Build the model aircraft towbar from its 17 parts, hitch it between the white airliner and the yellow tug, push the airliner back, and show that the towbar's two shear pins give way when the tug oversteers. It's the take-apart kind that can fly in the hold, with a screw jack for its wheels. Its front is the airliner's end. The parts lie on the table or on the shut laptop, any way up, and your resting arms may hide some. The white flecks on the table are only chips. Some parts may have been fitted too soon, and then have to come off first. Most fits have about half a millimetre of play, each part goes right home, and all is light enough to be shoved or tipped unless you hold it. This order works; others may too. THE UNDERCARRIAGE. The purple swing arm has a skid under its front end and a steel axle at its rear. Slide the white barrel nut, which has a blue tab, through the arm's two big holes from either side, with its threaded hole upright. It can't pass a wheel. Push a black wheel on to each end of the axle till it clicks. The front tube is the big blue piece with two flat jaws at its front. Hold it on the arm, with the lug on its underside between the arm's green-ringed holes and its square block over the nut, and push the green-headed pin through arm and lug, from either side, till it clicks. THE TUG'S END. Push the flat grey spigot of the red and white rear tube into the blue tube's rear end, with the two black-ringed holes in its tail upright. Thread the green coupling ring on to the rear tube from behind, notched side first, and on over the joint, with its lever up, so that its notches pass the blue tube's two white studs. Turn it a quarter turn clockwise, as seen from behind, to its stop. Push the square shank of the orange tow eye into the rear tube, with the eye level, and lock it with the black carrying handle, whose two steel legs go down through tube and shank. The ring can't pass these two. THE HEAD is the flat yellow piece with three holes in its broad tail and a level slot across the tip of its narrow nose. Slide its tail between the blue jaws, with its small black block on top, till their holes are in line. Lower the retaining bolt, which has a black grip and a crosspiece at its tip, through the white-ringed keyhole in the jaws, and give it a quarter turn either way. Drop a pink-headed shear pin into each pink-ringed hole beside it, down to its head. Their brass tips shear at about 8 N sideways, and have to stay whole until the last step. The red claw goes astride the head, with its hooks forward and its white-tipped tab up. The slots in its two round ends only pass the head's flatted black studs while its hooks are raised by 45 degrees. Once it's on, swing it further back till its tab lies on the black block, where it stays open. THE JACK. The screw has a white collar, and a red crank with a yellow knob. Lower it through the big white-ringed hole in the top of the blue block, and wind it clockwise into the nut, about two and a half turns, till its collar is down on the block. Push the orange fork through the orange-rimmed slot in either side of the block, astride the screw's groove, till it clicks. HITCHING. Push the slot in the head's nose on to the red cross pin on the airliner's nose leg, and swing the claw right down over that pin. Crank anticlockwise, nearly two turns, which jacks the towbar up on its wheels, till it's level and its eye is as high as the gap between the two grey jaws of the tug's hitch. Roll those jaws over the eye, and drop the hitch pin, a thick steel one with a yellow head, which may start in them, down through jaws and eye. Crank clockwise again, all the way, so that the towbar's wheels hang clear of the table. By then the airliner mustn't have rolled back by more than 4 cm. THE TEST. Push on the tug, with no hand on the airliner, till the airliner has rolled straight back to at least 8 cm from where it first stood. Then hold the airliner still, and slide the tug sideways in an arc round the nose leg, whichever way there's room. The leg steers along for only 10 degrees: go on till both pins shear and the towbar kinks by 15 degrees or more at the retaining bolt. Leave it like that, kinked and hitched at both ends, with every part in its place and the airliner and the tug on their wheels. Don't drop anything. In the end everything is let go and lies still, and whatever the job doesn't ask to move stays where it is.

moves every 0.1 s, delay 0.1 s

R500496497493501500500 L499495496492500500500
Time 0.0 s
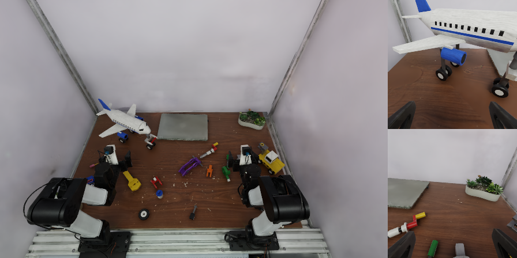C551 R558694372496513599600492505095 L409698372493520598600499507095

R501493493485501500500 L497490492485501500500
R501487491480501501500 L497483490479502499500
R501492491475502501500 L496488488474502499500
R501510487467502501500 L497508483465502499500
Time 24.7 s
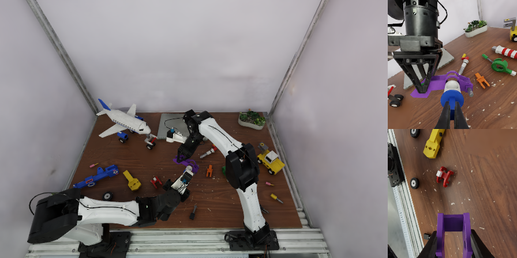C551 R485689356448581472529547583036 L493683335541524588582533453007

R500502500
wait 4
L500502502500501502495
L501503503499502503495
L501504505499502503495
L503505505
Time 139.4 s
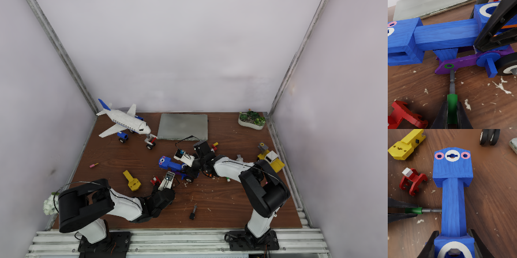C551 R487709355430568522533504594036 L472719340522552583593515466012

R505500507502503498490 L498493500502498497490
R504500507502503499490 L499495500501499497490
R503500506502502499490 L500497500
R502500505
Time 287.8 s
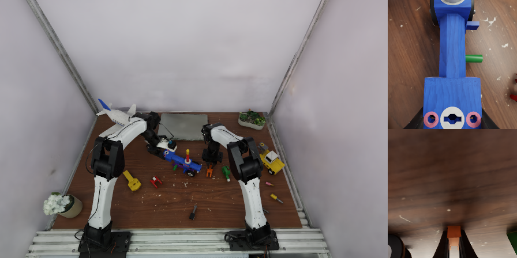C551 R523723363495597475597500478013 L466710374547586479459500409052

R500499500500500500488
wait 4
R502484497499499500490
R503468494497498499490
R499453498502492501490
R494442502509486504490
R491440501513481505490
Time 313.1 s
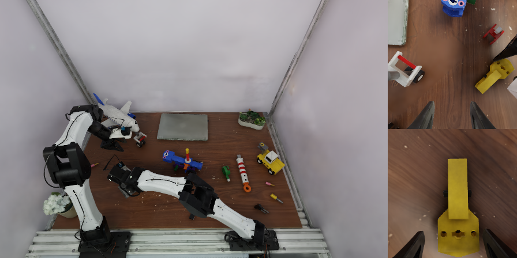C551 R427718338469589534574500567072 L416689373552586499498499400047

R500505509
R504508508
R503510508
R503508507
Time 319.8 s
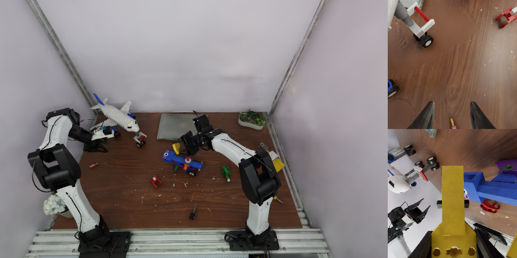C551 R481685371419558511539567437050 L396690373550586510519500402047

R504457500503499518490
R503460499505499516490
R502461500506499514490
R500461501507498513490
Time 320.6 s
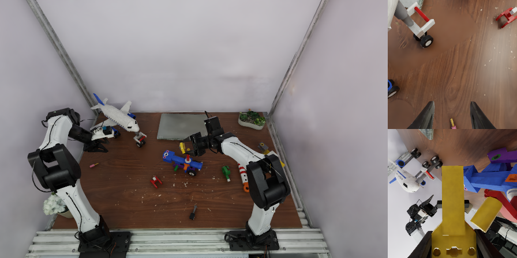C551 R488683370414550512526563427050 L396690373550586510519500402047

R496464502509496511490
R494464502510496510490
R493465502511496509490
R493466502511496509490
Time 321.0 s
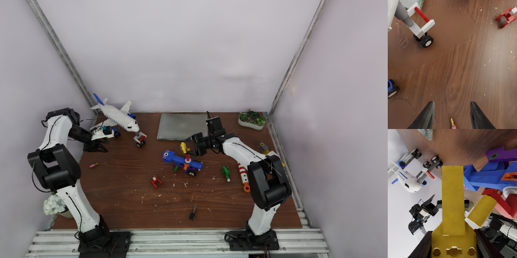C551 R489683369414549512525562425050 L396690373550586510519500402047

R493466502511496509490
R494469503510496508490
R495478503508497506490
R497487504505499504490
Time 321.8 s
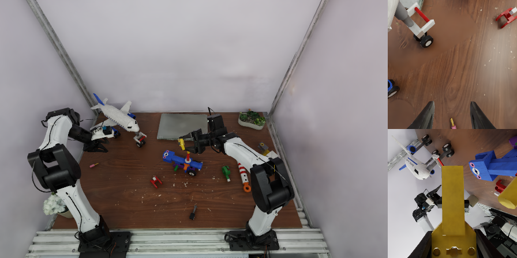C551 R487675370409541513522570432050 L396690373550586510519500402047

R500498502
R500498502
hold
hold
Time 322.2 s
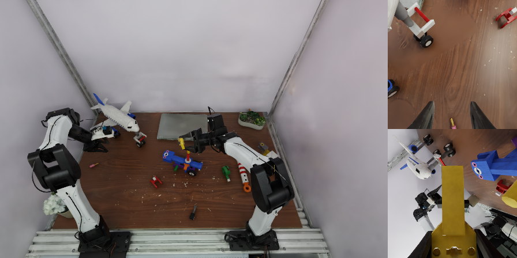C551 R487674370409540513522571432050 L396690373550586510519500402047

R501502500
R501502500
R501502500
R501502500
R500502500
R500502500
R500502500
R500502500
hold
L509485517506498500500
L519470534513497500500
L529458549521497500500
L535453558527496498500
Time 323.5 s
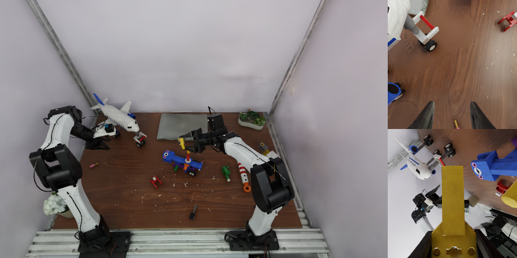C551 R487674370409540513522570432050 L400686377550586514518505402047

L535460551526496496500
L532466547524496495500
L530472543522496494500
L533478537521498492500
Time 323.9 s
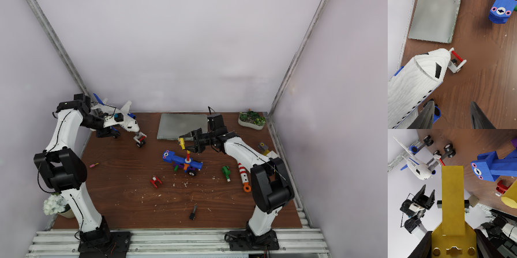C551 R487674370410541513521570432050 L412675389551580532518527405047

L536481533521499491500
L535481531521499491500
L537478529522500490500
L539476526523501489500
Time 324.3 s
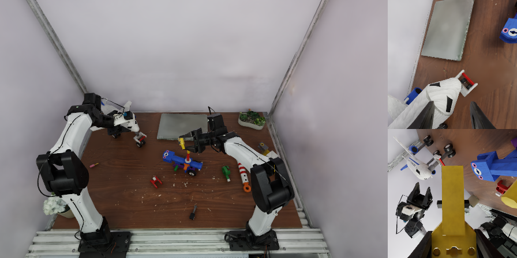C551 R487674370410541513521570432050 L424674394556572542519538409047

L536476523522501490500
L538474518522502489500
L539473515522503488500
L536474512521504488500
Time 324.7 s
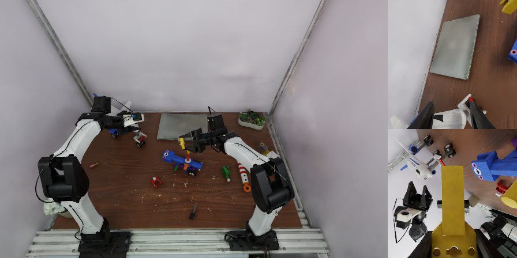C551 R487674370410541513521570432050 L437672396563560549519549415047

L537474508521505487500
L538474504521505486500
L535476502520505487500
L536478498520506486500
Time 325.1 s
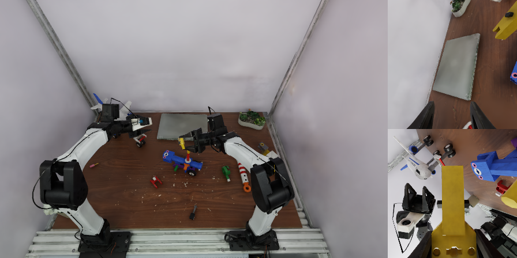C551 R487674370410541513521570432050 L449672393571548551519557420047

L535481496521506485500
L532484495519506486500
L530487492519506486500
L528488490520506486500
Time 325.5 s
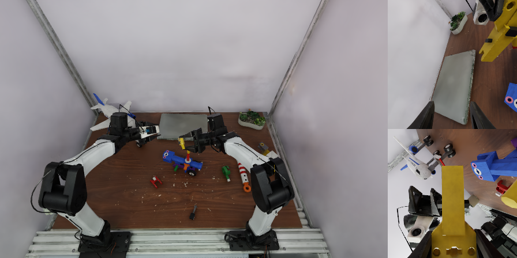C551 R487674370410541513521570432050 L462675387580533549520563425047

L526492487519506487500
L524493485518506487500
L521492487518505488500
L517495488516504489500
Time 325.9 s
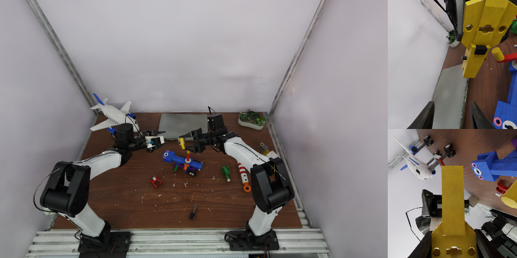C551 R487674370410541513521570432050 L469679380586523546520567429047

L513495493513503491500
L512498500509502493500
L512500504506501495500
L512502506503500496500
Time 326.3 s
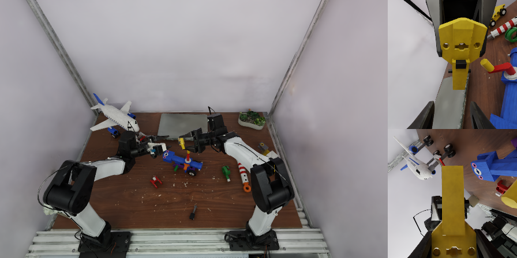C551 R487674370410541513521570432050 L474680376589514543521572434047

L510505506501500497500
L507505507501499497500
L506505509501498498500
L507504509501498498500
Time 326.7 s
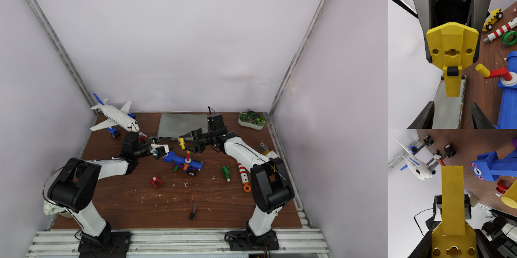C551 R487674370410541513521570432050 L476682375590514541520571433047

L507504509501497498500
L505502511501497498500
L502500512502496498500
L500498513503496497500
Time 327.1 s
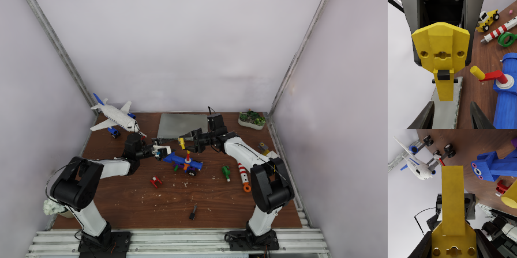C551 R487674370410541513521570432050 L479684374591515539519570431047

L500497513503496497500
L500498512503496498500
L500498512503496498500
L500496510503497498500
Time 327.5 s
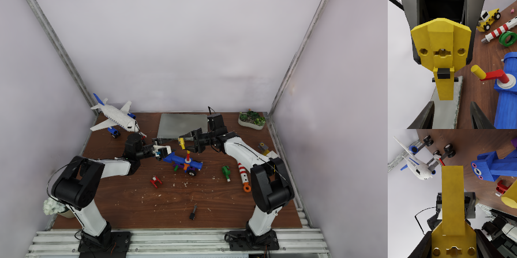C551 R487674370410541513521570432050 L479685375590514540520570431047

L501494508503498498500
L500493505503499498500
L500496502
hold
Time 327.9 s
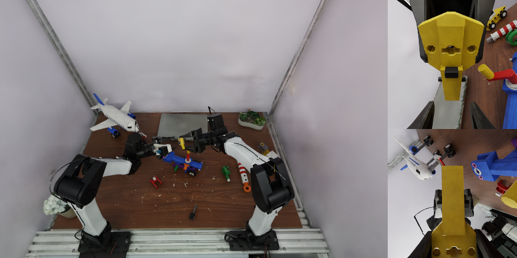C551 R487674370410541513521570432050 L479684377590512543523571433047

hold
L500502500
L500502499
L500502499
L500502499
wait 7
L506503503499500501500
L511503505498499501500
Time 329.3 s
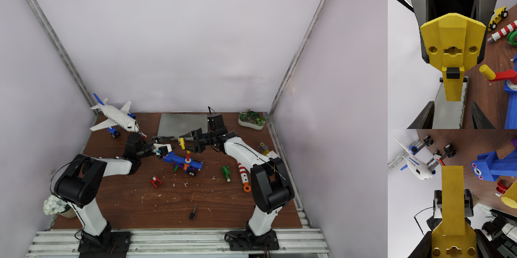C551 R487674370410541513521570432050 L479684377590511543523571434047

L514503507
L512501508
L507500508
L506499507
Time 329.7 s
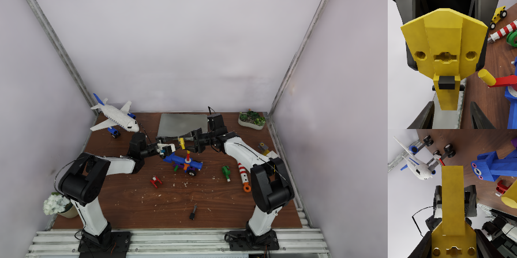C551 R487674370410541513521570432050 L483685378590513542522570432047

L508498506
L510498505
L510498505
L507498505
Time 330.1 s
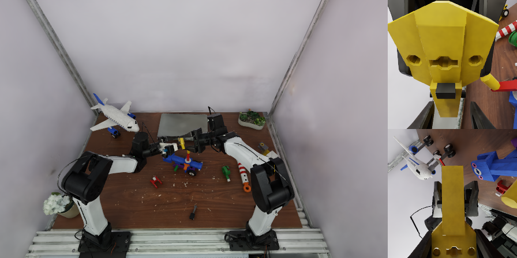C551 R487674370410541513521570432050 L485686379590513542522570432047

L503497505
L501497504
L501497503
L501497503
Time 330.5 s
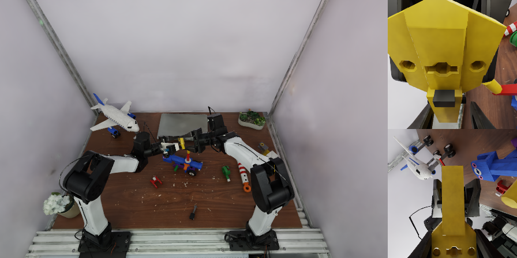C551 R487674370410541513521570432050 L486686380589513543522570432047

L501497503
L501498502
L501499501500501500463
L501500500500501500463
L501500500500501500482
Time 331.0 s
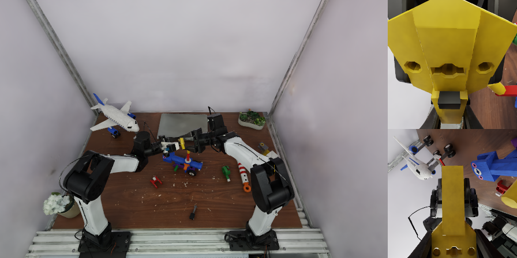C551 R488674370410541513521570432050 L486685380589513543523570433026

L500500499500501500488
L500500499500501500488
L500500499500501500488
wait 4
R500500500501500500518
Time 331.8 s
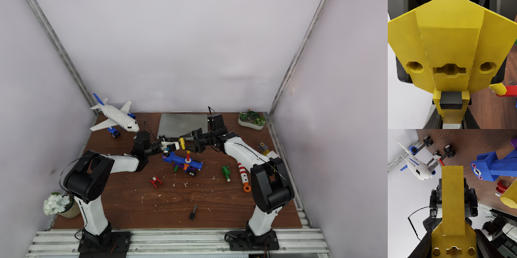C551 R488674370410541513521570432050 L486685380589513543523570433023

R500500500501500500518
R500500500501500500514
L500497500
L500496501
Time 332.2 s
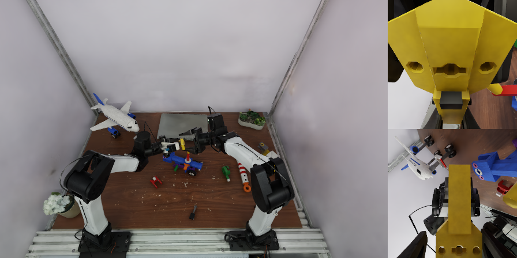C551 R487674371409540514521571433066 L487686380590514542521569431023

R501502499 L500496501
R511499496500499499500 L485495503502496499490
R522497493500498498500 L470495504503494499490
R526495490499497498500 L463495504503493499490
R522494489503497497500 L461492502503492499490
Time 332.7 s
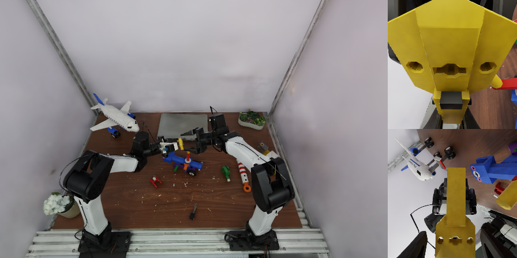C551 R491674371410541514522571433066 L483688381588515544523569431023

R512492488508495496500 L467484499505494499490
R507493489511494496500 L470482496506495498490
R507496491512494495500 L469484496506494499490
R505500493514494494500 L463489495504492499490
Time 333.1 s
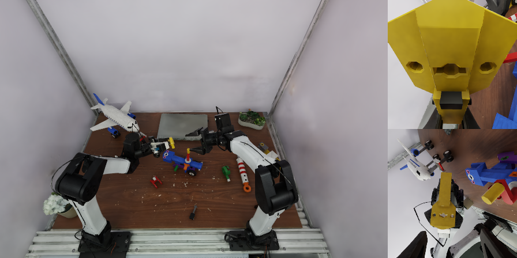C551 R495674370411544514527574439066 L472688382585515551529568433023

R502502493516494492500 L458491493504491500490
R501503493516494492500 L460490494504492500490
R502506492517493491500 L474489495504495500490
R501509490519492489500 L489489495505498500490
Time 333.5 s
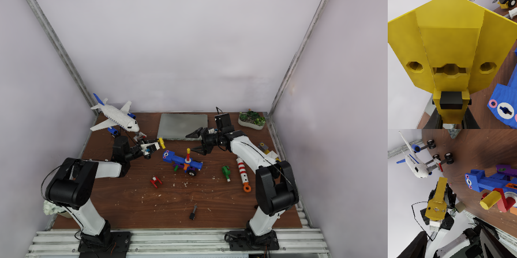C551 R496675370413546516535581453066 L459688381579515559535568436023

R502513489520490488500 L497491494504500500490
R502515488520490487500 L498492494504500500490
R504516488520489486500 L498491495504500500490
R504516488520489486500 L498491495504500500490
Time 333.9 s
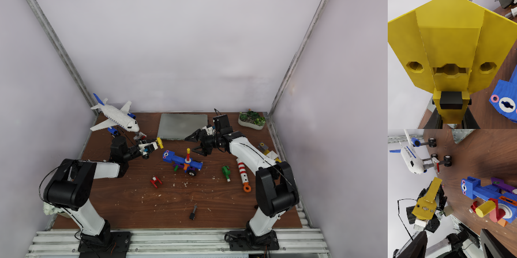C551 R496678369416551518546585474066 L458688381579515560535568436023

R505515488520488486500 L498492497503500500490
R505516488519488486500 L499494499
R505516487519487486496 L499498500
R505516487519487485500
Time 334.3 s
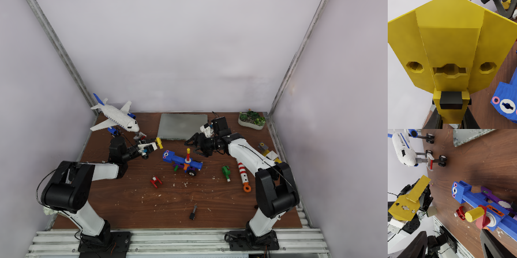C551 R497682368421558520559581500065 L458685380579513560535570438023

R506515487518486485495
R506514487518486485500
R507515487518485485500
R507515486518485485500
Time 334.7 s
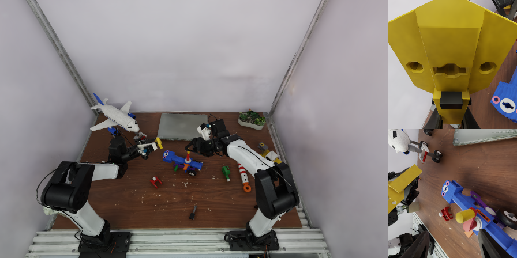C551 R497686366425563521567572521061 L458685380579513560535570438023

R507515486517485485500
R507514486517485485500
R508514486516484485495
R508514486516484485494
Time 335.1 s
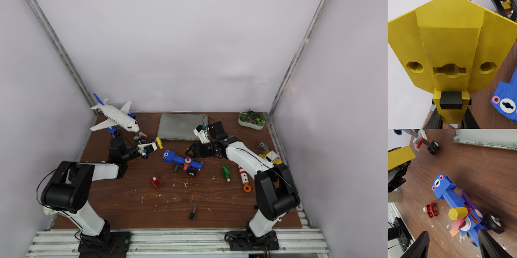C551 R498690364431569523570555546059 L458685380579513560535570438023

R509514486515483485495
R509515485515483484500
R509514485514483484500
R510514484514482484500
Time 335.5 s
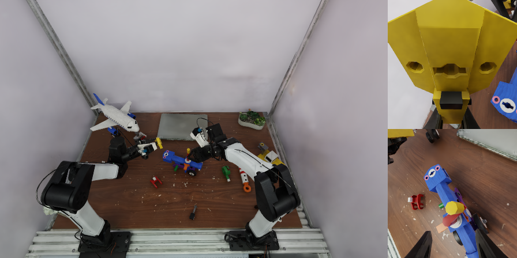C551 R500693363436573524568539563055 L458685380579513560535570438023

R510513485513482484500
R511514485512482485500
R509511486508487488500
R508511486507488489500
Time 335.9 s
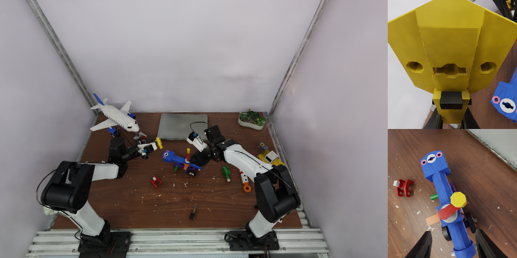C551 R502696362442578525558518579055 L458685380579513560535570438023

R508510485507488489500
R508509485506488490500
R508509485506488489500
R508510485506487489500
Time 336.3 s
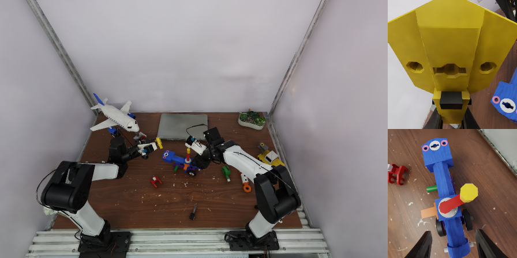C551 R503698361446580525551507586055 L458685380579513560535570438023

R507509485504490491500
R506507486501494494500
R506504487499497496500
R504503488498499497500
